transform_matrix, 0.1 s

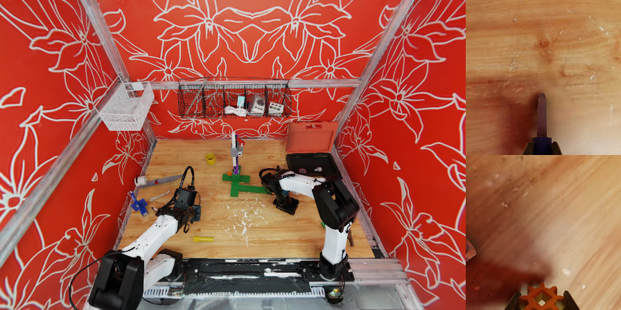R 241 -201 20, -13 -39 -91, -61 -69 38, 32. L 237 256 38, 47 -1 -88, -5 -100 -1, 15. Camera -138 59 881, 65 1 -76, 0 -100 -1
right matrix: 0.783 -0.610 -0.125 0.241 -0.604 -0.694 -0.392 -0.201 0.152 0.383 -0.911 0.020; gripper: 0.032
left matrix: 0.880 -0.047 0.473 0.237 -0.046 -0.999 -0.012 0.256 0.473 -0.011 -0.881 0.038; gripper: 0.015

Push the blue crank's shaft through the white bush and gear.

right matrix: 0.725 -0.688 -0.043 0.265 -0.681 -0.706 -0.196 -0.171 0.104 0.171 -0.980 0.066; gripper: 0.000
left matrix: 0.880 -0.047 0.472 0.237 -0.046 -0.999 -0.012 0.256 0.472 -0.011 -0.881 0.038; gripper: 0.000
